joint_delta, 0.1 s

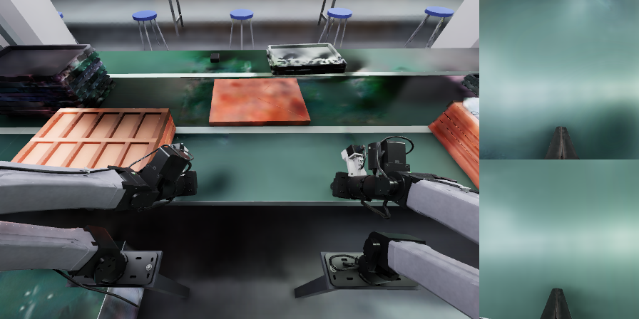R joints -5 56 17 -21 -12 4, 224 -287 23, 51 18 -84, -3 -97 -23, 0. L joints -41 74 21 0 -13 -39, 242 156 20, 59 -21 -78, -5 -97 23, 0. Camera -86 -5 551, 62 2 -79, 1 -100 -1

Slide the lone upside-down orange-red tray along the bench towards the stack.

R491492496488511496500 L503488491501490511500
